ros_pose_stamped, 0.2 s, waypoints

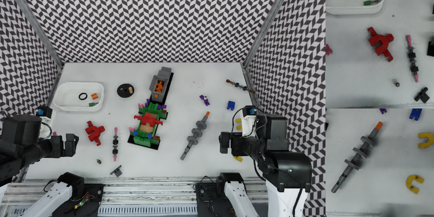R 128 -300 284, 60 2 -80, 3 -100 -1, 105. L 127 294 284, 60 -4 -80, -5 -100 2, 105. Camera -119 -39 880, 52 -1 -85, -1 -100 1
right_pose: {position: {x: 0.1275, y: -0.2996, z: 0.2840}, orientation: {x: -0.949, y: -0.010, z: -0.314, w: 0.009}}
right_gripper: {position: 0.1054}
left_pose: {position: {x: 0.1271, y: 0.2945, z: 0.2838}, orientation: {x: 0.948, y: -0.019, z: 0.317, w: 0.017}}
left_gripper: {position: 0.1050}

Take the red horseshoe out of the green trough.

right_pose: {position: {x: 0.1371, y: -0.3237, z: 0.2882}, orientation: {x: -0.946, y: 0.052, z: -0.320, w: -0.013}}
left_pose: {position: {x: 0.1349, y: 0.3243, z: 0.2867}, orientation: {x: 0.946, y: 0.058, z: 0.318, w: -0.013}}
